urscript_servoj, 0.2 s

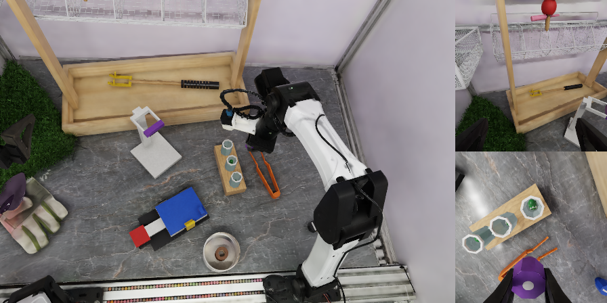R joints 15 110 99 -73 -9 -56, 370 -182 138, 6 18 -98, 94 -34 0, 30. L joints 25 53 53 -11 39 8, 326 333 346, 95 -25 -17, -25 -97 -1, 90. Camera 5 -6 865, 42 -13 -90, -6 -99 11
servoj([0.2643, 1.9257, 1.7320, -1.2753, -0.1612, -0.9808]) # right
rq_move(169) # right
servoj([0.4342, 0.9293, 0.9189, -0.1966, 0.6752, 0.1449]) # left
rq_move(2) # left

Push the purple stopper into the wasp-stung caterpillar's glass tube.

servoj([0.3469, 1.7882, 1.6145, -1.2842, -0.1789, -1.0456]) # right
rq_move(200) # right
rq_move(0) # left
